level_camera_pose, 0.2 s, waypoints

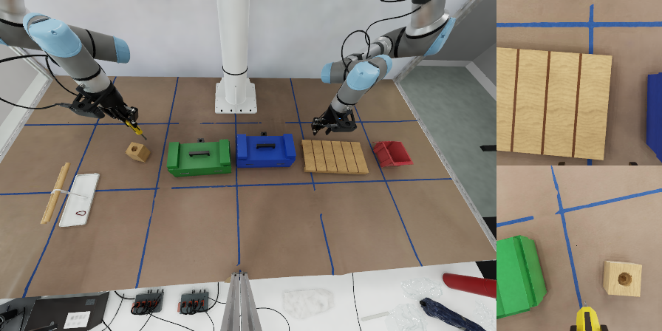R -439 550 427, 0 100 -3, -99 1 16, 25. L 376 624 466, 1 100 1, -100 1 -6, 58. Camera 807, 5 91 42, 100 -5 0
R390638357500600497401501516025 L594656367501600501400501494058

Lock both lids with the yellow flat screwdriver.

R371645354501600497400501492000
